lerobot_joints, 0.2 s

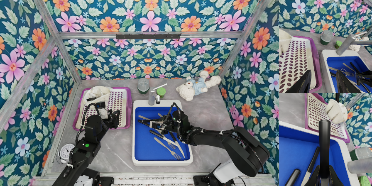R joints 36 89 34 31 -22 -51, 300 -11 113, 46 79 -40, 79 -15 60, 15. L joints -16 47 28 3 5 -19, 305 199 221, 89 -36 -28, -26 -91 33, 45. Camera -109 70 892, 63 0 -78, -1 -100 -1
{"right_j1.pos": 35.9, "right_j2.pos": 89.5, "right_j3.pos": 34.1, "right_j4.pos": 31.1, "right_j5.pos": -22.2, "right_j6.pos": -51.0, "right_grip.pos": 16, "left_j1.pos": -16.4, "left_j2.pos": 46.6, "left_j3.pos": 28.0, "left_j4.pos": 2.6, "left_j5.pos": 4.9, "left_j6.pos": -18.7, "left_grip.pos": 48}

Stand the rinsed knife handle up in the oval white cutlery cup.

{"right_j1.pos": 34.2, "right_j2.pos": 91.6, "right_j3.pos": 35.0, "right_j4.pos": 41.6, "right_j5.pos": -26.8, "right_j6.pos": -53.4, "right_grip.pos": 0, "left_j1.pos": -23.6, "left_j2.pos": 44.1, "left_j3.pos": 22.9, "left_j4.pos": 9.4, "left_j5.pos": 2.4, "left_j6.pos": -20.7, "left_grip.pos": 49}
